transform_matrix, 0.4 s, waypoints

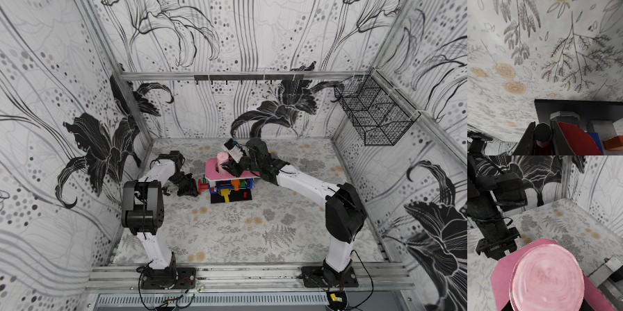R 383 95 237, 39 82 -42, 89 -46 -7, 40. L 330 238 75, -2 -40 -91, 100 5 -4, 14. Camera -129 58 895, 64 0 -77, -1 -100 -1
right matrix: 0.245 0.886 0.393 0.383 0.344 -0.459 0.819 0.095 0.906 -0.065 -0.418 0.237; gripper: 0.040
left matrix: -0.067 0.998 -0.018 0.330 0.913 0.054 -0.404 0.238 -0.402 -0.044 -0.915 0.075; gripper: 0.014

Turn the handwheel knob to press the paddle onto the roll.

right matrix: 0.245 0.887 0.391 0.383 0.344 -0.456 0.821 0.095 0.906 -0.066 -0.417 0.237; gripper: 0.000
left matrix: -0.065 0.998 0.007 0.336 0.916 0.062 -0.396 0.239 -0.395 -0.019 -0.918 0.073; gripper: 0.000
